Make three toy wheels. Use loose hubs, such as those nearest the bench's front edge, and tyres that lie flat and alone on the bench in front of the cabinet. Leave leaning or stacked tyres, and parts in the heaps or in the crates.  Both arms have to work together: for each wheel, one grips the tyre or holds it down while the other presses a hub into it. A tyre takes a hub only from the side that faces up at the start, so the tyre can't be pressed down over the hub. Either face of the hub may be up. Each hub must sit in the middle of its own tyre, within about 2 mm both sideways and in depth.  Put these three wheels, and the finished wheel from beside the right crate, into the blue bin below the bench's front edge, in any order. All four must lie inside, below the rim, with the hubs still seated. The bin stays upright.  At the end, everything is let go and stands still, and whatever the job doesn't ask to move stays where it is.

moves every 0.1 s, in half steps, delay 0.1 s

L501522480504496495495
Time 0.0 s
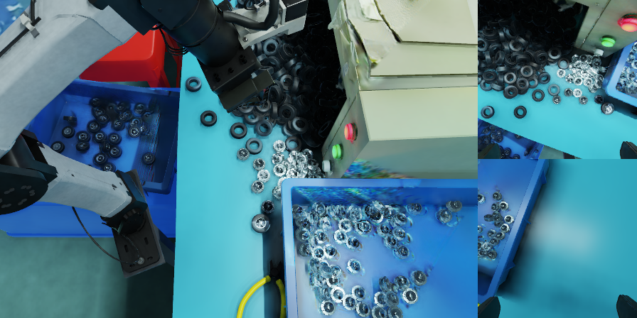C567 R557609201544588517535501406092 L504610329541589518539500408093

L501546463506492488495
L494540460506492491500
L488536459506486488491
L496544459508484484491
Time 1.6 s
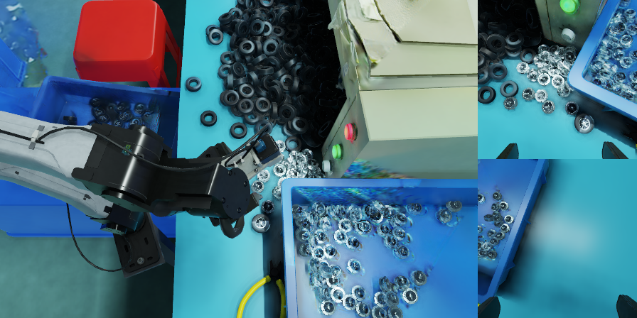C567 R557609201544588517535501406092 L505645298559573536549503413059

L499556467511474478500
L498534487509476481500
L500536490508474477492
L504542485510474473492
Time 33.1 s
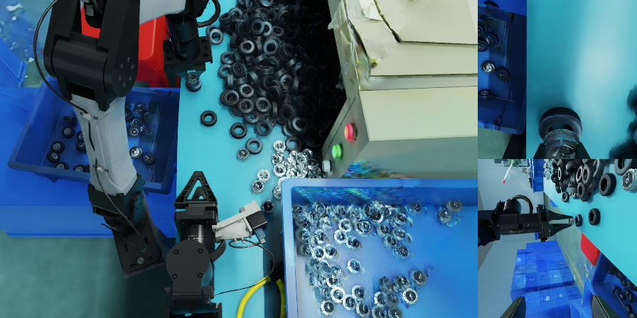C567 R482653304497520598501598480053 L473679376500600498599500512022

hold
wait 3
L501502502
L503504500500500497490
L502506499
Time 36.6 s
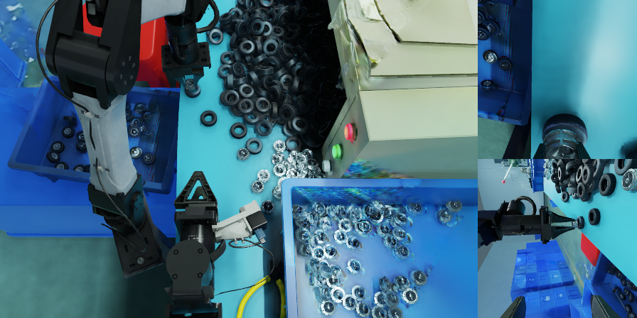C567 R482653304497520598501598480053 L471679372498600491599503512022

L509456530517500496490
L509456530517500496490
L509456530517500496490
L508456529517500496490
L507462524515500497490
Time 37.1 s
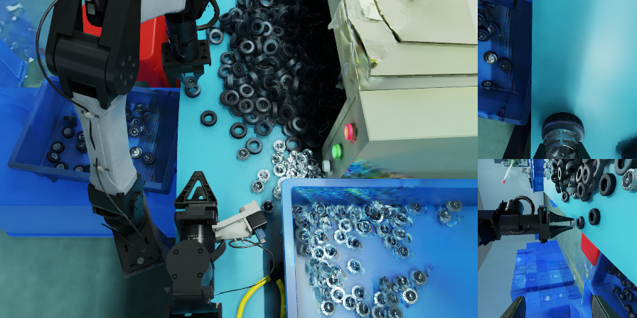C567 R482653304497520598501598480053 L472677375499600495599501512022

L506470515510500497490
L503482508506500498490
L501494502
hold
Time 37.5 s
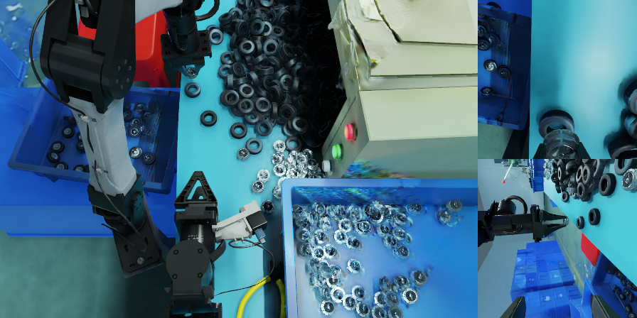C567 R482653304497520598501598480053 L473674376501600498599500512022

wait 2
L501490487
L500480476
L500488476
L500506476
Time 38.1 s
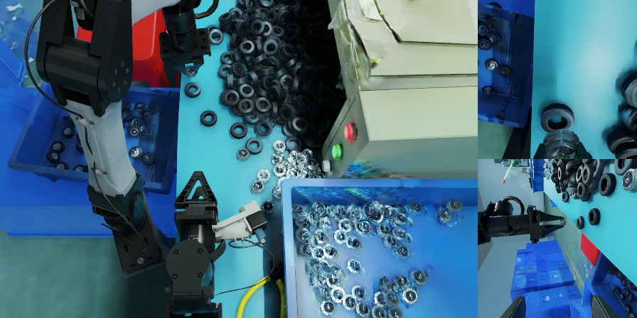C567 R482653304497520598501598480053 L472670376502600501599498512022

L498528472493500505490
L496536471492500503490
L498536477495498503490
L499528478
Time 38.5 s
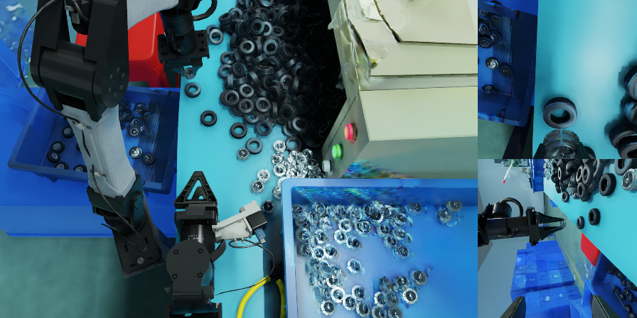C567 R482653304497520598501598480053 L472672373501600500599499512022

L502520482
L501516484
L501516484
L501516484
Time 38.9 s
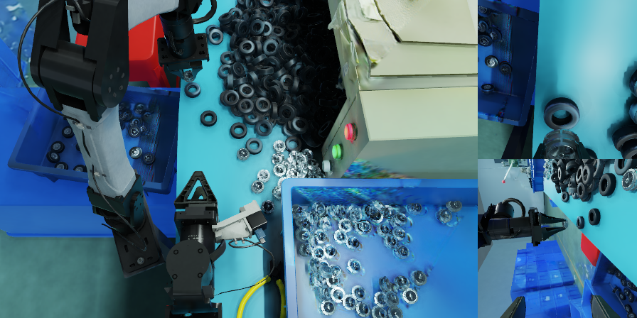C567 R482653304497520598501598480053 L471673373501600499599499513022

L502516486
L502512489
L501508494
L499504496
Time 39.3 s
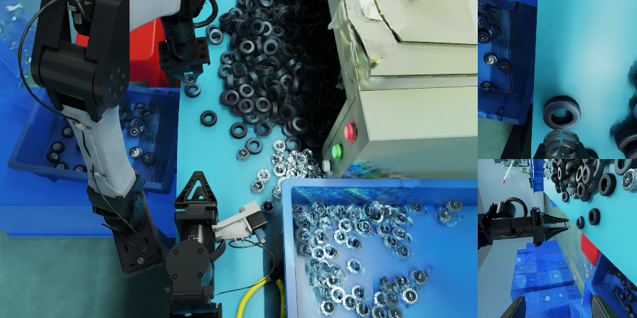C567 R482653304497520598501598480053 L472674371500600498599500513022

hold
hold
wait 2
L500508500
L501514502
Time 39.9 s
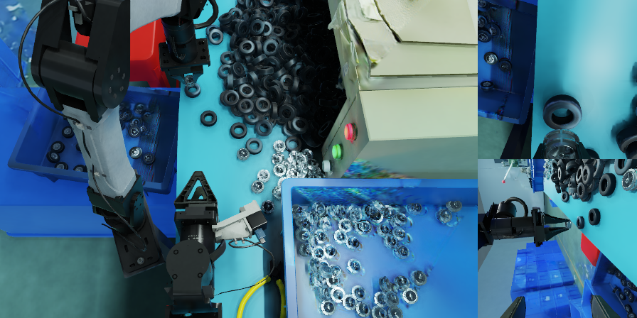C567 R482653304497520598501598480053 L472675371500600498599500513022

L503516500
L502520499
L500524497
L500526497
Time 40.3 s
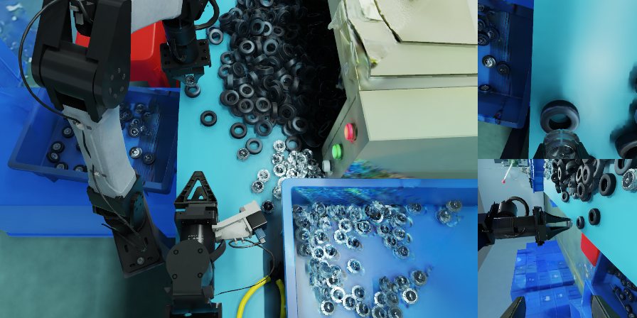C567 R482653304497520598501598480053 L472676372501600500599499513022

L499522496
L499520496494500502490
L498520494494500502490
L499518496494500502490
